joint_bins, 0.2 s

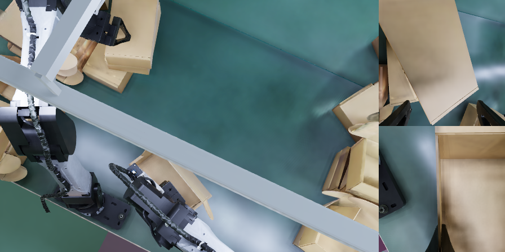R joints 78 85 49 -31 4 11, 82 85 61, 16 36 -92, 91 -42 0, 2. L joints 27 106 106 -80 29 20, 371 327 212, 35 -36 -87, 0 -92 38, 83. Camera 60 -22 1063, 22 10 -97, 43 -90 0

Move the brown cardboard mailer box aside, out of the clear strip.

138 124 125 127 131 134 0 128 128 128 128 128 128 226
